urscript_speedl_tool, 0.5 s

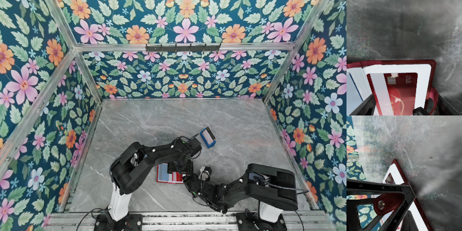R 51 887 302, -51 59 62, 41 81 -43, 0. L 27 887 334, -1 100 -1, 100 1 -4, 79. Camera 907, -1 78 62, 100 1 0

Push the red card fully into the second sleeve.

speedl(in_tool([-0.001, 0.000, 0.000, 0.00, 0.00, -0.01]), a=5) # right
rq_move(255) # right
speedl(in_tool([0.001, 0.000, 0.000, 0.00, 0.00, -0.01]), a=5) # left
rq_move(66) # left
